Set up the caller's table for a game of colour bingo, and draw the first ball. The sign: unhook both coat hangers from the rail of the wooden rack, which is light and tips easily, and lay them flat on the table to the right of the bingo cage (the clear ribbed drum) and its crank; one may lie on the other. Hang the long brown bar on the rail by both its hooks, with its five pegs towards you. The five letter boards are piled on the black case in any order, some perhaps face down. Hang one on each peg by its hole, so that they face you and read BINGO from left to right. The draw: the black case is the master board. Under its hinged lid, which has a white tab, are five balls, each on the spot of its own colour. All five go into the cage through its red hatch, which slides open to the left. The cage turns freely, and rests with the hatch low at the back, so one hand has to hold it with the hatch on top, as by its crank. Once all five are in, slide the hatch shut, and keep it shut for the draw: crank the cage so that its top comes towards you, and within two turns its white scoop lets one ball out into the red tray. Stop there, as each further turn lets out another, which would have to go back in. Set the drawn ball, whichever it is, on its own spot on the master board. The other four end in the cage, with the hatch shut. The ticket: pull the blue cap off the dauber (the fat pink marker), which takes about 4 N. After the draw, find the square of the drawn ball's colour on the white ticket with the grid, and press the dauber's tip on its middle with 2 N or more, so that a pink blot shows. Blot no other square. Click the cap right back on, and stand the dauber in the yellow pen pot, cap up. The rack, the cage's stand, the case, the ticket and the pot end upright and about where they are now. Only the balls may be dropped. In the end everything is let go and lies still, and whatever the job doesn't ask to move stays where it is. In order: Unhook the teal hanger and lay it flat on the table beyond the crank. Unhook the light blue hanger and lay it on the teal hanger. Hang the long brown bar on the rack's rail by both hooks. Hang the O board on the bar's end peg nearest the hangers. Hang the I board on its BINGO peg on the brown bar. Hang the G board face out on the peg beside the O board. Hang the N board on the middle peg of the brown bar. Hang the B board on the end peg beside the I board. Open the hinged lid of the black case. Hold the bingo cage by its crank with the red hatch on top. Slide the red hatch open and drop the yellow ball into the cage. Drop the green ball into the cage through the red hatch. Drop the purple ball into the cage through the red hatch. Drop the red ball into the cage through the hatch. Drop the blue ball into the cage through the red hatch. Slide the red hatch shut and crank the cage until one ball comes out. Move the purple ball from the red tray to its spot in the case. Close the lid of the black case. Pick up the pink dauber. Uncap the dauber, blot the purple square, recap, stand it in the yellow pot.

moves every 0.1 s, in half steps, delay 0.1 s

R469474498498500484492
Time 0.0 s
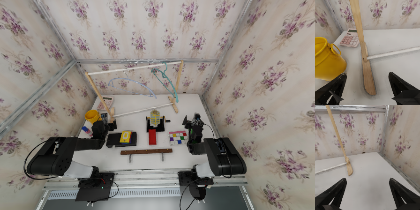C550 R567667360522512597597503477093 L399680361485542590599509512092

R441448495495502468492
R416420494495504456488
R421402495496510449492
R435414495492516445488
